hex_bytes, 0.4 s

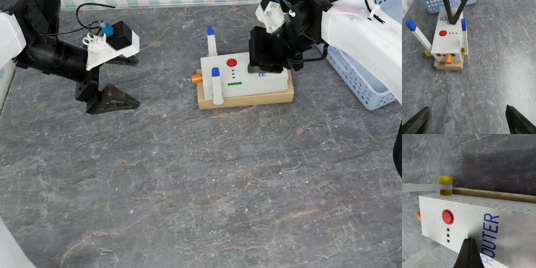R 49 611 474, -48 85 21, 88 47 11, 0. L -178 549 407, 72 69 8, 9 2 -100, 89. Camera 713, -8 88 47, 100 9 0

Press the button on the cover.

6EE8D76477E97E780D9127FF7F58048048067FC06D
